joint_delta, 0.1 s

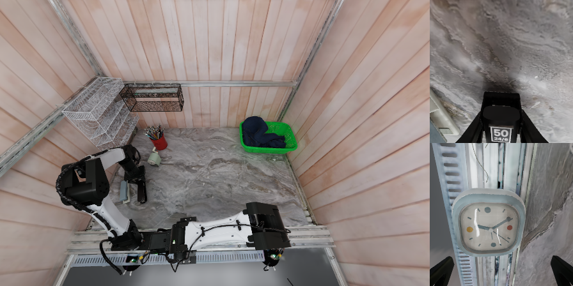R joints 93 105 81 -59 6 0, 0 48 82, 7 6 -100, 100 5 7, 106. L joints 13 108 71 -59 1 -9, 288 370 27, -15 -6 -99, 37 -93 0, 36. Camera -46 -59 799, 62 -1 -78, -2 -100 0

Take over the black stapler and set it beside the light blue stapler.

R508476472551469547501 L508514489507505508464
